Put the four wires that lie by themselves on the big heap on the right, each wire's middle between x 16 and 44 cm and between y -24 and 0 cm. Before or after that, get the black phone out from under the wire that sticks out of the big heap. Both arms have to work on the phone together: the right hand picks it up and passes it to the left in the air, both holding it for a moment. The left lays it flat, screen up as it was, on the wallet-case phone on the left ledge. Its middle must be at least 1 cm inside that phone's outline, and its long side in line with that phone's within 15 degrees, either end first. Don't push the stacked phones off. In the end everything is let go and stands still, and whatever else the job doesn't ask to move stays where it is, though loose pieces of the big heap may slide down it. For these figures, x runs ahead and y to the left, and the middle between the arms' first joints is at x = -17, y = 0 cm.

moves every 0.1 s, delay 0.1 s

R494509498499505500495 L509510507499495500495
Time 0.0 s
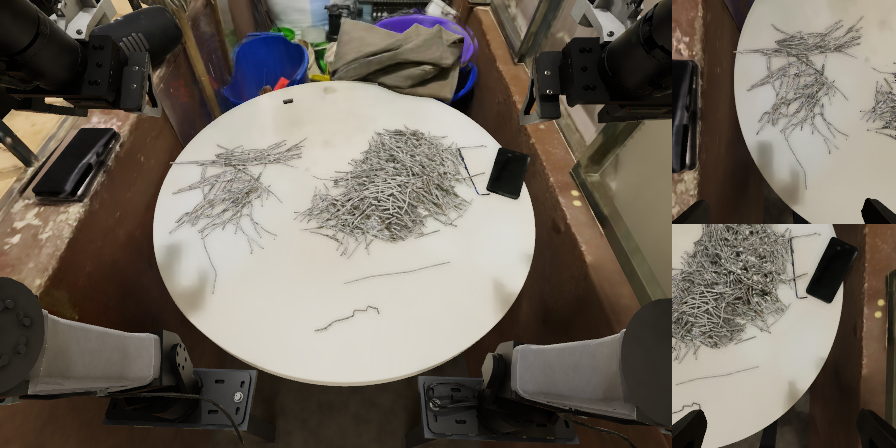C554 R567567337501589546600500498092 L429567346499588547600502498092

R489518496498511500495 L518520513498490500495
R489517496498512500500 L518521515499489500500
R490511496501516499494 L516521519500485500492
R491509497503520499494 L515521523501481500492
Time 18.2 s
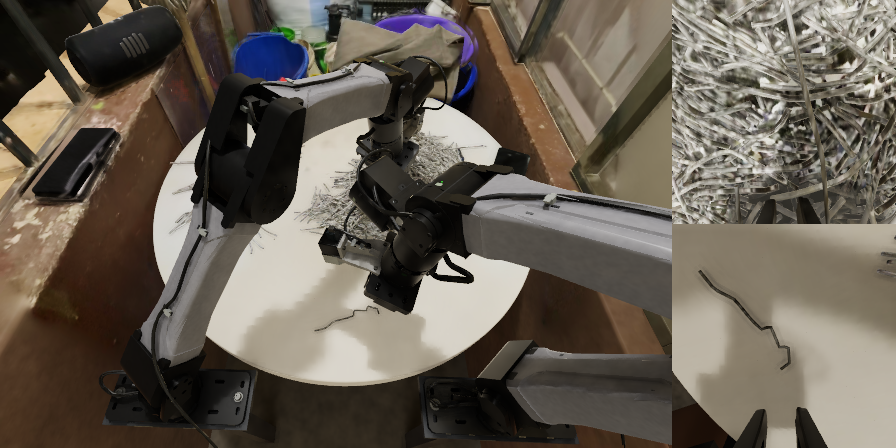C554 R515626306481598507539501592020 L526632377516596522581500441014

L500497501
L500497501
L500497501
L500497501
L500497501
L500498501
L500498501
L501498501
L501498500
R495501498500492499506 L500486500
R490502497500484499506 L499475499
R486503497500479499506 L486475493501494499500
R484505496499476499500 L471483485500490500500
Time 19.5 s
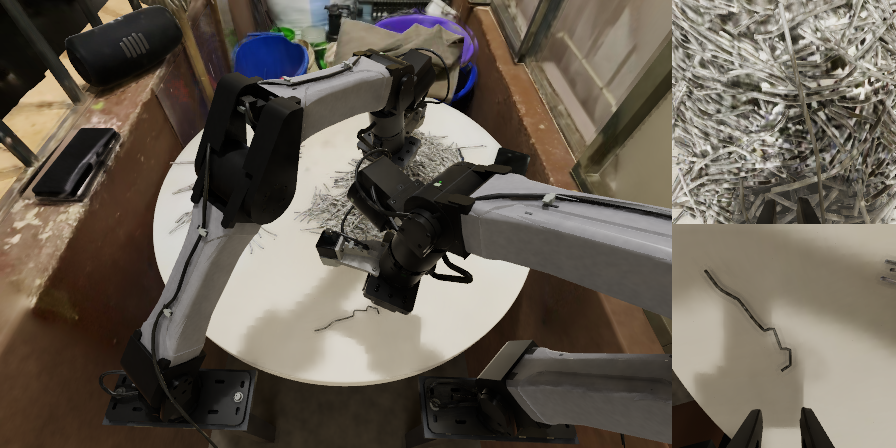C554 R514626306481598507533500595026 L526628377517596523581500441014

R486505496499479499500 L465490482500488500500
R488504496499481500500 L464486488504485498505
R489504497499483500500 L467485492507483495505
R489505496499483499500 L464488490507481495500
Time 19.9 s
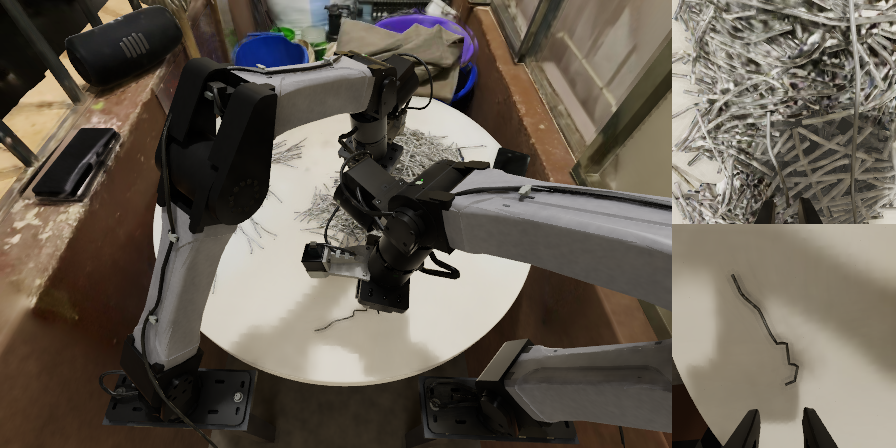C554 R511627305480598503514500599028 L515628369511597520585501448017

R491505497499487499500 L476489496507485495500
R491504496499487499500 L476490497507485496500
R492504497499487499500 L473492495507484496500
R490505496498486499500 L463495488506482497500
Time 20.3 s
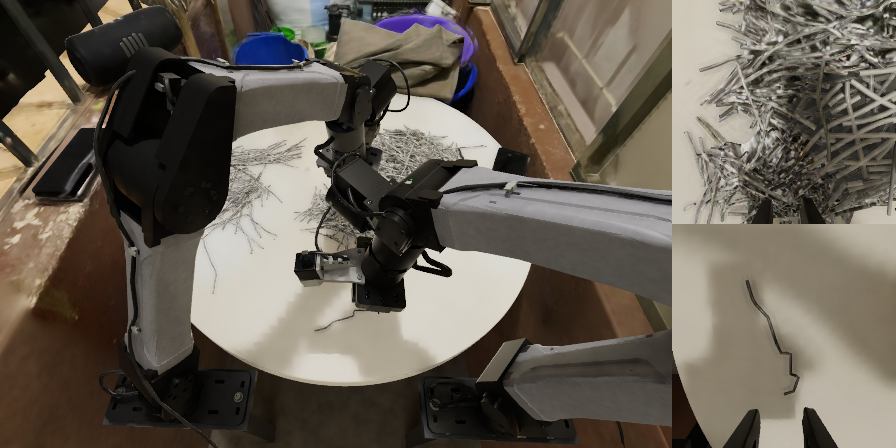C554 R509627305479598501503499600028 L506627366510597523591501459019

R493505496498489499500 L472492494506485497500
R493506496498489499500 L473491495507485496505
R493506496498489499500 L471493493507484496505
R492508496498488499500 L461497486505482497500
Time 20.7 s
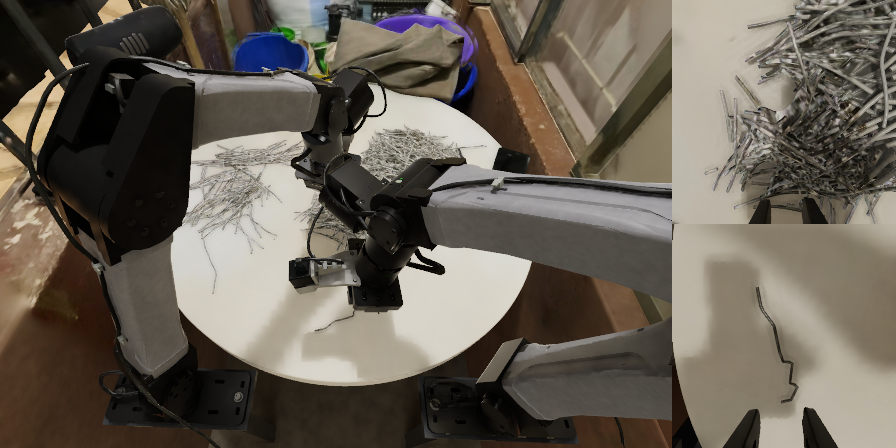C554 R506628305479598499492499600028 L495628361506596526596502472022

R493507496498490499500 L471494492505486498500
R494508496498491499505 L472494493506486498500
R494508496498491499505 L470497490506485498500
R494510496498491499500 L460500484505482498500
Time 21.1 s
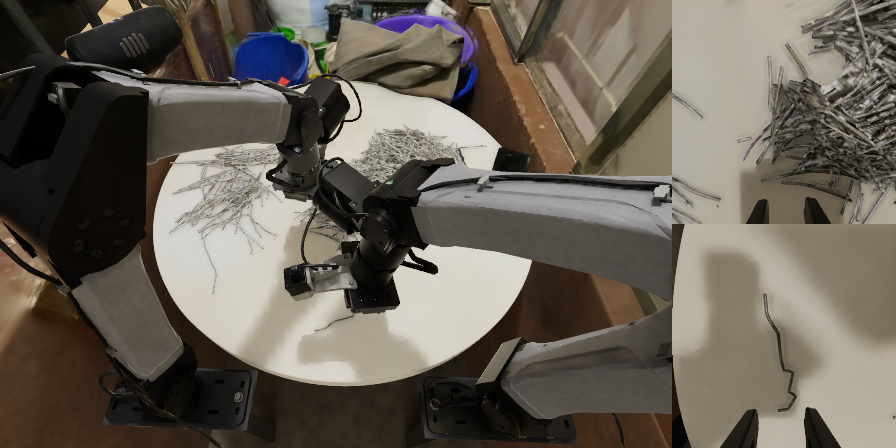C554 R505629304479598497483499599031 L485627356503596527599502484023

R495509496498492499500 L470497491505485498500
R495509496498493499500 L471496492506485498500
R496511496498494498500 L469498490506485498500
R497513495498494498500 L459501483505483499500
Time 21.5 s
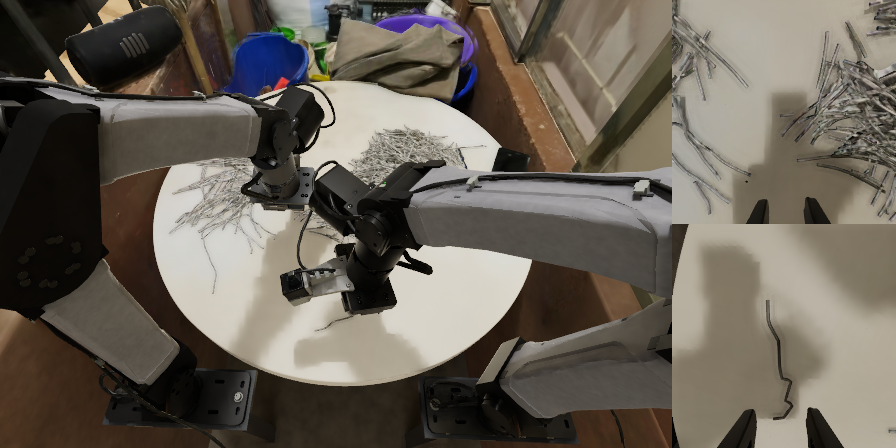C554 R503630304479598497477498597032 L475628352499596529600501498023

R498511495498495498500 L469499489505486499500
R500512495497496498500 L470499490505486499507
R501514494497497497500 L468501488505485500507
R502516493496497497500 L458502482504483500500
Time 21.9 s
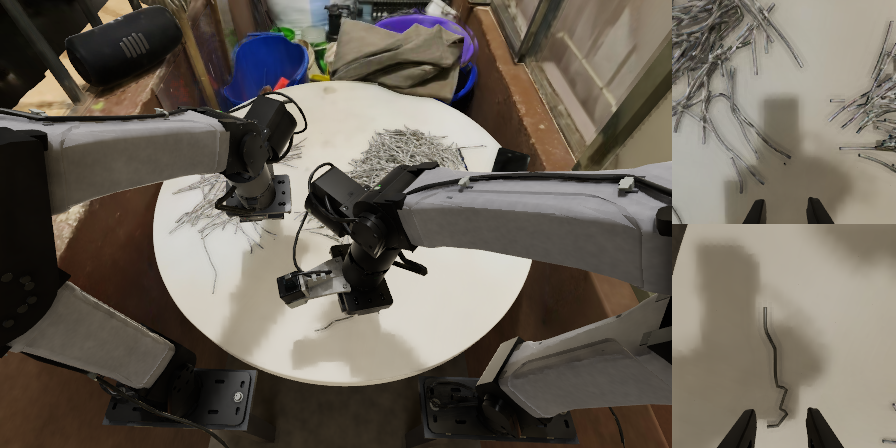C554 R502631305478598497474497597032 L465628347496595530599501511028

R503515493496498497500 L469500487505486500500
R504516492496498497500 L469501487505486500500
R505517491496498496500 L467504485504486501500
R506518490496498496500 L458506480503483501500
